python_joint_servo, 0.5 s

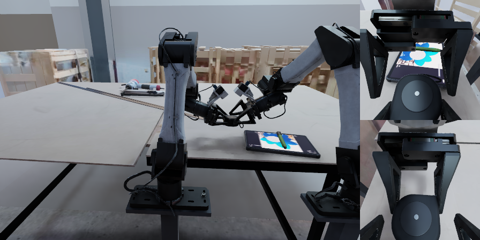R joints 14 111 72 -28 -58 -64, 363 4 105, 1 87 -49, 100 0 1, 91. L joints -6 115 69 -29 69 74, 360 32 96, -1 -94 -35, -100 1 0, 59. Camera -426 180 391, 93 5 -36, 6 -100 0
right.servo_j([0.237, 1.938, 1.249, -0.482, -1.005, -1.124])
right.gripper.move(0.091)
left.servo_j([-0.107, 2.003, 1.204, -0.511, 1.201, 1.285])
left.gripper.move(0.059)

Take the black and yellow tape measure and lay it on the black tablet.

right.servo_j([0.230, 1.939, 1.249, -0.501, -1.012, -1.115])
right.gripper.move(0.092)
left.servo_j([-0.106, 1.993, 1.197, -0.497, 1.204, 1.266])
left.gripper.move(0.018)
